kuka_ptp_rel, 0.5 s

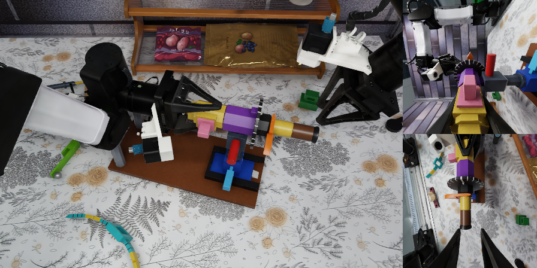R joints 5 91 90 -83 -30 -66, 286 -196 219, 5 50 -86, 95 -28 -11, 35. L joints -25 122 62 68 81 84, 322 -26 171, -28 -96 2, 3 -3 -100, 38. Camera -30 4 590, 59 -2 -81, -2 -100 1

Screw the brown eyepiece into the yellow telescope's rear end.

R: PTP_REL {A1 0.05, A2 0.27, A3 0.17, A4 -0.12, A5 -0.15, A6 0.14}
L: PTP_REL {A1 -0.02, A2 0.58, A3 -0.13, A4 1.60, A5 0.00, A6 -31.06}
L: GRIP(26.7)
